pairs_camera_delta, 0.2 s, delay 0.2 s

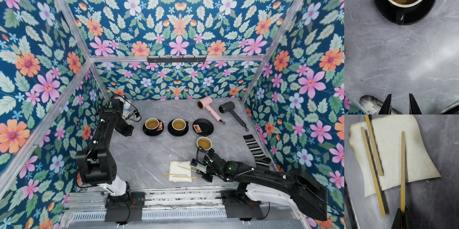R 153 337 817, -53 38 76, 33 -74 59, 5. L -254 109 820, 12 50 86, 81 46 -38, 21. Camera 876, 0 -64 -77

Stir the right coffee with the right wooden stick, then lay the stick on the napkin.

R: position x=-6 y=+2 z=+1 rotation rx=-0.1 ry=-1.9 rz=+0.8 grip=-5 | L: position x=+0 y=+0 z=+0 rotation rx=+0.1 ry=+0.0 rz=+0.0 grip=+1
